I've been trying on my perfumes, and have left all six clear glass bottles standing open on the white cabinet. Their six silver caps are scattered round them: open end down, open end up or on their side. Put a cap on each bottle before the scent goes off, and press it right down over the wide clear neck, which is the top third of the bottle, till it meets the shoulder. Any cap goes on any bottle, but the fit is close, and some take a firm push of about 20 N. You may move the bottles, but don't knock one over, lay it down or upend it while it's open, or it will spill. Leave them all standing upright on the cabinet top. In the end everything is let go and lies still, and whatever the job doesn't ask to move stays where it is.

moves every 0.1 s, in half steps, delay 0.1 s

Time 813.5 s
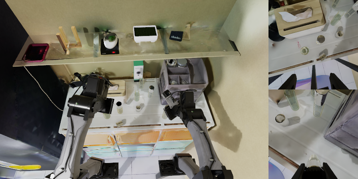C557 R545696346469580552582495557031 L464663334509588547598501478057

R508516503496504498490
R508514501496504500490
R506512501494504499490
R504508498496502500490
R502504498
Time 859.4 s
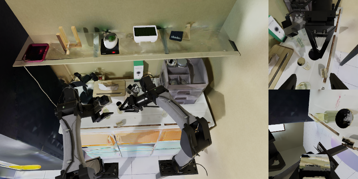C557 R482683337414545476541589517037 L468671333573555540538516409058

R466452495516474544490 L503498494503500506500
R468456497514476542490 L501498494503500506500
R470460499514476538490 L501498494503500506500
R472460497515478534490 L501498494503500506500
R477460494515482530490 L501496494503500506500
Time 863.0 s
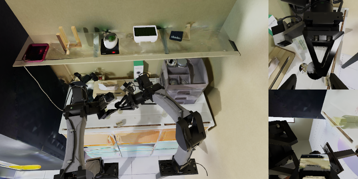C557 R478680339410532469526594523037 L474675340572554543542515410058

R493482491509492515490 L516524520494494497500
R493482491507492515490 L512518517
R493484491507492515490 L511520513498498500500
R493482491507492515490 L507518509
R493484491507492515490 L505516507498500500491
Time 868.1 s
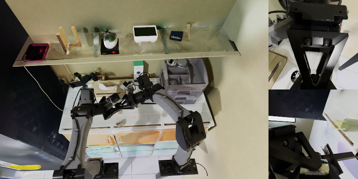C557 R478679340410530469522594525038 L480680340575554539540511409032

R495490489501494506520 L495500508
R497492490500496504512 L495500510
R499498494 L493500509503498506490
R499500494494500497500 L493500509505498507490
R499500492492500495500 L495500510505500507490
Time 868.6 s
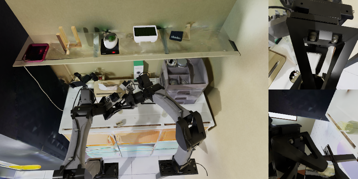C557 R477677339409527468517594530057 L480680340575554539542508409032

R511502493486502495500 L498500504506502505490
R523504494483502492500 L498498500508504503490
R533500495481502492500 L498500500508504503490
R544498498481504492500 L498500502508504505490
R552492503483504492500 L493498505509502507490
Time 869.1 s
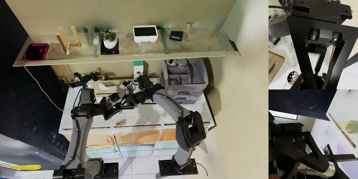C557 R478677338409526467515594532058 L481680339577552537540506409032

R559488512485506492500 L491500509509500509490
R563488514501508488500 L489502507507498509490
R565488514517508486500 L489504505505498509490
R564502504525508486500 L490506501503498508490
R565516496532506485500 L492506499501500508490
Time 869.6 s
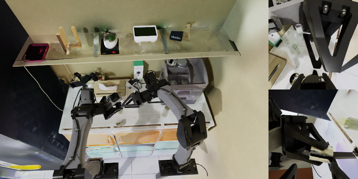C557 R487674339409526468512592538058 L480680341576552539541509409032

R564518486538506484500 L493496491496502504490
R564520482542504482500 L491488485490504499490
R564518484544504482500 L481484488487498507490
R565518488544506484500 L473478491490494517490
R565522488542506484500 L475470486495488526490
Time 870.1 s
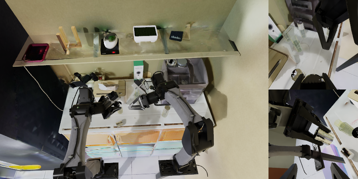C557 R496672336408531476508576565058 L478678341574555540544506410032

R565522488542506484500 L475468484497480534490
R563520488544504484500 L473482485496474540490
R564520486542504484500 L473486487496468544490
R564520486542504484500 L469494491496466546490
R564522486542506484500 L462498496496462546490
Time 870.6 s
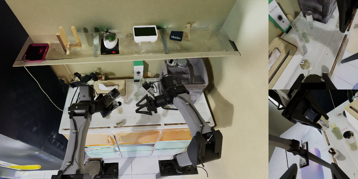C557 R503671334407534485505552585058 L475676342557567547553513416032

R560516484539506490500 L459508504491462547490
R556508481539504496500 L457514508489462549490
R554508481539504496500 L457510508493462550490
R554510481537504496500 L455512506493460550490
R552512483537506494500 L453508503495460550490
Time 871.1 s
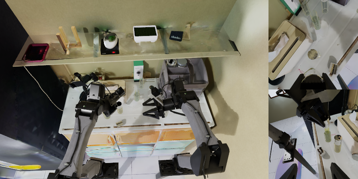C557 R513670331406533498504516599058 L471680343525582551565525428032

R552512485537506492500 L451498503499460550490
R550514487535506491500 L451494505501460550490
R548514487533508489500 L451494505503460553490
R543518488527508489500 L451496505505458553490
R541518488521508490500 L451496505505460553490
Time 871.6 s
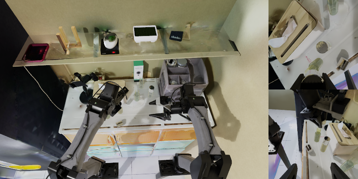C557 R519670331405531509504485599058 L469682345496585552570540441032

R535518489509510491500 L455498508507460553490
R529520489497510492500 L459498510507462551490
R519518488487510493500 L463508506506468545490
R515516487483510492500 L464514502504474539490
R513518487478510494500 L466514499505478533490
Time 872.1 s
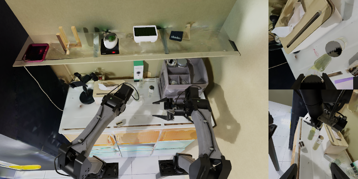C557 R523670331406530515505468595058 L467688348465580549570557457032

R513518489478510494500 L469508493501486528490
R515520491477510494500 L472508497502488518490
R515518491477510492500 L476506504505490513490
R515518491477510492500 L477506506507490509490
R515520491477510494500 L476502504505494507490
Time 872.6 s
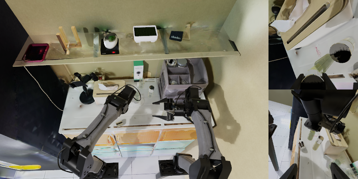C557 R523670330406530515505467594058 L465692348459578547571560464032

R515518491477510494500 L472498499506494505490
R515518491475510493500 L472494495504496504490
R515520491475510493500 L475490491504498504490
R515520491475512493500 L477486490504498504490
R515518493475512493500 L481482490504500504490
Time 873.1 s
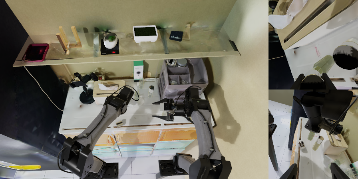C557 R523670330406530515504466594058 L463695348457578546573560467032

R515518493475512493500 L485480492503500506490
R515518493475512493500 L487480493503500506490
R515518493475512493500 L487480493503502506490
R515518493475512493500 L487480493503502506490
R515518493475512493500 L487480493501502506490
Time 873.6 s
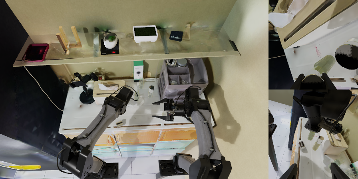C557 R523670330406530515504466594058 L462695348458578546574559468032

R515518493475512493500 L487480493501502508490
R513518491477510494500 L487480493501502508490
R509518493481506492500 L487480493501502508490
R505514494487504493500 L487480493501502508490
R504512496490504495500 L487480493501502508490
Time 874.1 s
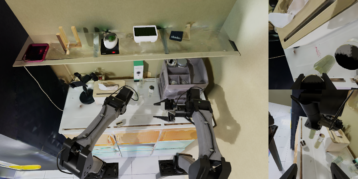C557 R524671329407532516508473596058 L462695348458578546574559468032

R504510498492502495500 L487480493501502508490
R502508498492502495500 L487482493501502508490
R502508498494502495500 L489486493501502508490
R504508500494502495500 L490492495
R504508500494502495500 L492496495
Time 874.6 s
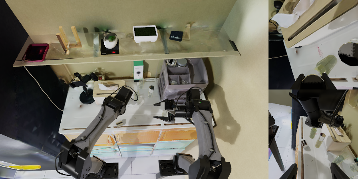C557 R524671329407532516508475596058 L462693348457576549573561469032

R502508500494502495500 L494498495
R504508500494502495500 L494500495
R504508500494502495500 L494500495
R504508500496502496500 L494500495
R504508500496502496500 L494500495
R504508500496502496500 L494500495
R504508500496502496500 L496500496
R502508500496502496500
R502506500496502496500
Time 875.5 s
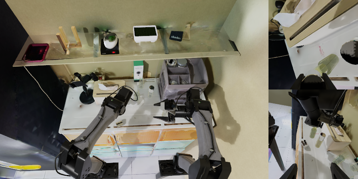C557 R524671329407533516508475597058 L461692348456576548572562469032

R502506500
R502504500
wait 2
L504504502
L506508505500502498490
L508512505
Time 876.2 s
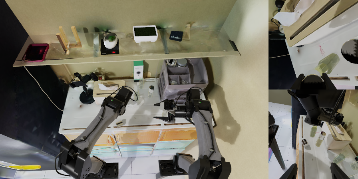C557 R525672329407534516508476597058 L461692347456576548572562469032

L508516505
L506518503498502496490
L504518504
L502518504498500496490
L501516506
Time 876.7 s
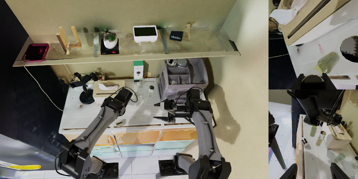C557 R525672329408534516508476597058 L460694346455576547571562467032

L498518502499498494490
L494520497494496495490
L496516500497494490490
L498512500500492484490
L498510500508482477490
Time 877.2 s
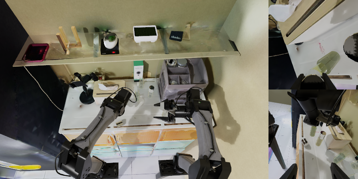C557 R525672329408534516508476597058 L459695346454577545571562467032

L502508502517472470490
L502506502523464466490
L503508506526458462490
L503508508528454463490
L503508508528452463490
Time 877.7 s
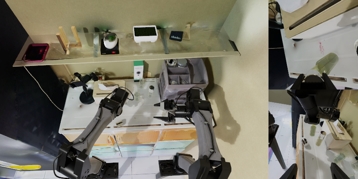C557 R525672329408534516508476597058 L457695345455578544583554488032

L503508506530452463490
L503508506530452461490
L501506506530452461490
L503506508530452461490
L503506508530452463490
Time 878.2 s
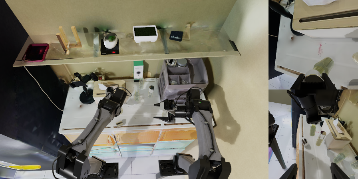C557 R525672329408534516508476597058 L456695345456578544590540519032

L503508508528452463490
L503506508528452463490
L501506508528452463490
L501506506530454463490
L501506506530454463490
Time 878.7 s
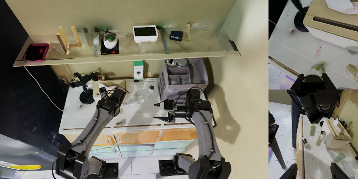C557 R525672329408534516508476597058 L455695345456579544585521548032

L501506506528454465490
L503506508528456465490
L505510511521468472490
L507512511516478477490
L511516511510488483490
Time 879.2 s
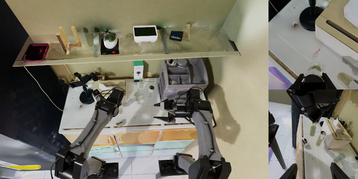C557 R525672329408534516508476597058 L454695345457579544574503567032

L513520511505494486490
L513518511505496488490
L511520509503498490490
L511520509501500492490
L511516507501500492490
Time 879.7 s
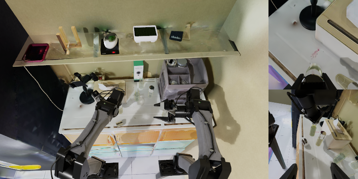C557 R525672329408534516508476597058 L454697345457579544573501568032

L511514507501500492490
L509512507503498490490
L507510507503498490490
L507508507503498490490
L507508507503498490490
L507508509505498490490
L507508507505498490490
L507508507503498492490
L507506507503498492490
L507506509503498492490
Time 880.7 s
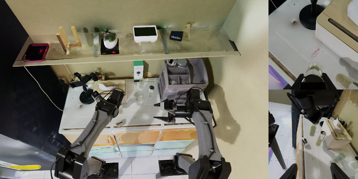C557 R525672329408534516508476597058 L454697345458579544573501568032

L507506509503498492490
L507506509503498492490
L507506509503498492490
L507506509503498492490
L507506509503498492490
L505506507503498494490
L506506505
L504504502
L504504502
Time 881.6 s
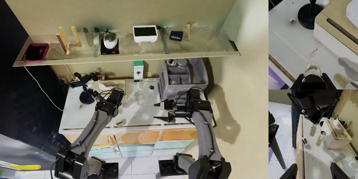C557 R525672329408534516508476597058 L455698346460580545573498569032

L502506502
L502506502
L504504502
L502504502
L502506502
L502506502
L502504502
L502506502
L502508504495506508490
L499512506492510515490
L503516508490514517490
L503522510488516519490
L503528510490512517490
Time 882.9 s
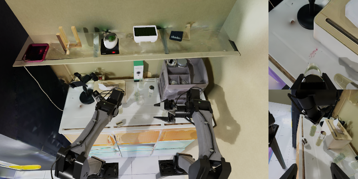C557 R525672329408534516508476597058 L455698346459579545574500567032

L503530508492510515490
L503528506497504512490
L503526506499500508490
L501524506499500508490
L502522504497500508490
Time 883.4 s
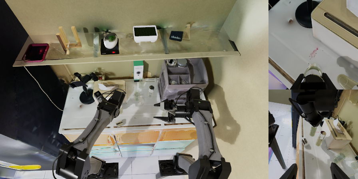C557 R525672329408534516508476597058 L455702346458579544576504565032

L501534490485502505490
L502542476478504504490
L503542474476504504490
L503546472476504502490
L503550470474504501490
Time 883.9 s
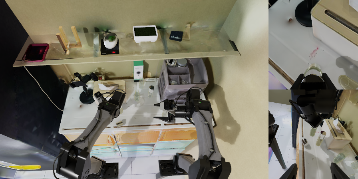C557 R525672329408534516508476597058 L455703346458580543576505565032

L503540474478504502490
L504534478480504502490
L505516490492502499490
L508498505507500495490
L508498505505500494490
L506500501
L506500501
L506500501
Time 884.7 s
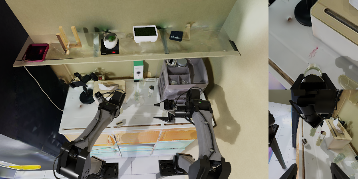C557 R525672329408534516508476597058 L456703347458580543576504565032

L506500501
L504500500
L506500501
L504500500
hold
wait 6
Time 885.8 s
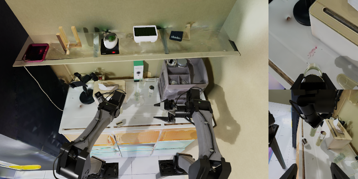C557 R525672329408534516508476597058 L456703347460580544576503565032

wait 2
R494504518502498500500 L500500500502500500528
R489510535506496501500 L500500498500500500528
R481510548510496503500 L495480489497500506523
R472508556512494505500 L492460481495498512500
R464506557513492507500 L495446471495498514500
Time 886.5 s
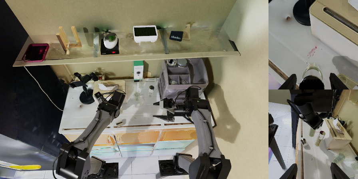C557 R523673333407534516507476597058 L456703346460581544576503565057

R458504558513492509500 L500438464495498512500
R454506560511490513500 L507434452497500512500
R452504558511490513500 L512432443497502512500
R454502556511492513500 L524438442499508510496
R455500550511492513500 L534446443501512508500
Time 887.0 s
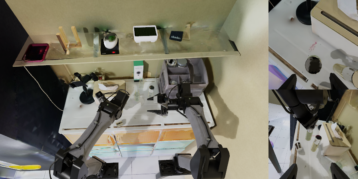C557 R516675341405529511503474596058 L462692340462580546578502562057

R459498544511492513500 L543478454503516506500
R464498539511492513500 L552506465508518505500
R469500533509494511500 L547522476510516505500
R471502527507494509500 L542544480508516505500
R474502524507494509500 L544548486510514503500
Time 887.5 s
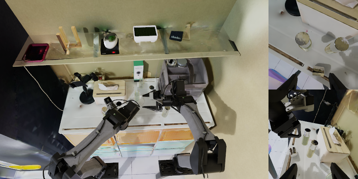C557 R511675345403524509502472596058 L473695331470580552587500550055

R476504522505494507500 L545548488510516501500
R480504518505494507500 L532528497512510501500
R483506514504494504500 L520526502510506501500
R485506513504494504500 L512526503510504503500
R485506511504496502500 L510530499505506507500
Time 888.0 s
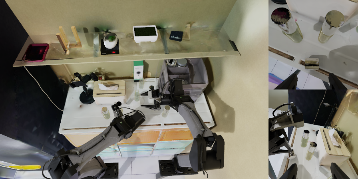C557 R509676347403523508502473596058 L479704328475579555590498543055

R485506511504496502500 L508526499505506507500
R485504511506496503500 L508518501505504507500
R487504511506496503500 L500516502505502509500
R487506511506496503500 L496514504505500509500
R487506511506496503500 L489516505503500510500
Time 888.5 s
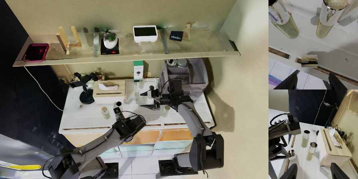C557 R508676347403523507502474597058 L481709327478579557592497540055

R487506511506496503500 L489516505503498510500
R487506509506496503500 L487514505501498512500
R489506509506496503500 L485514505501498514500
R489506509506496503500 L485510505501498514500
R489506509506496503500 L486510503501500514500
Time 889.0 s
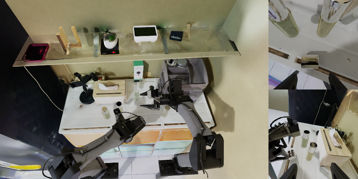C557 R508676347403522507502474597058 L481712327478579557592497540055

R487506509506496503500 L487506505501500514500
R489506509506496503500 L487506505501500514500
R489506509506496503500 L487504505501500512500
R489506509504496502500 L487504505501500512500
R489506509504496502500 L487504505501500514500
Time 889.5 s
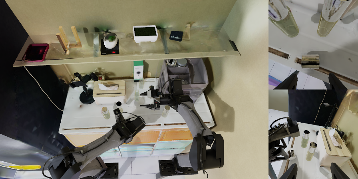C557 R508676347403522508502474597058 L481712327478579557592497540055

R489506509506496503500 L488504503501498514500
R489506509506496503500 L488504503501498514500
R489504507506496503500 L487504505501500514500
R489504507506496503500 L488504503501500514500
R489504507506496503500 L488504503501500514500
R489504509506496503500 L488504503501500514500
R489504507506496503500 L488504503501500514500
R489504507504496502500 L488504503501500514500
R491504507 L490504503499500512500
R491504507 L492502501499500508500
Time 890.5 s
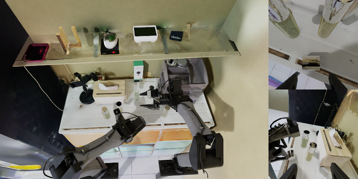C557 R508676348403522507501474597058 L480712327475578557591500541055

R491502507 L496500502
R491502505506498503500
R491502505506498503500
R491502505
R493498505506498501500
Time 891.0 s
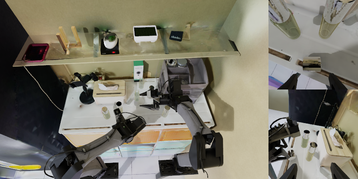C557 R508677348403522507501475597058 L480712327474578557591500541055

R493498505506498501500
R493498505
R495498506
R495498506
R495498506
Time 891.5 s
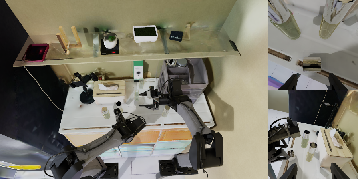C557 R507677348403522507501474597058 L480713328474578557591501541055

R495498506
R495498506
R495498506
R495498506 L510510505499502494500
R497498506 L521522512499506488500
R497500506 L516538520499506488500
R499500506 L512548521497504490500
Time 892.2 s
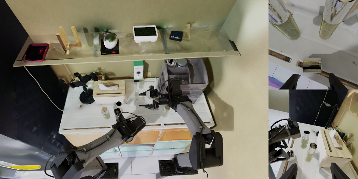C557 R507677348403522506500473596058 L479714329474578557592501540055

R500498504 L512542517499504490500
L515534514499504490500
L513528509499504490500
L511528509499502490500
L512522505499502490500
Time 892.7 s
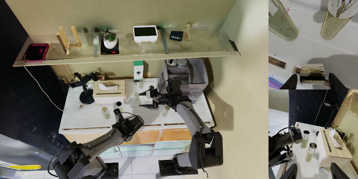C557 R507677348403522506500473596058 L478720331473578556592503540055

L512518503497502492492
L510516501497502492492
L508514499497502492492
R500496502 L510514499497502492500
R500496502 L510510499497502492500
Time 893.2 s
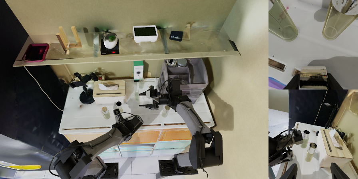C557 R507677348403522506500473596058 L477722331473578556592504540044

R500496502 L510508499499502492500
R500496502 L506506501500500496494
R500496502 L502502502502500498494
R500496502 L500502504
R500496502 L500502504504500498462
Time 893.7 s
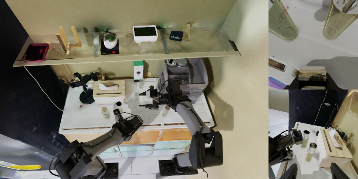C557 R507677348403522506500473596058 L477722331473578556592504540038

R500496502 L500502504504500498462
L502502502504498496464
L502502502502500496464
L504502502502500496464
L504502502
L504502502
L504502502
L504502502
L504502502
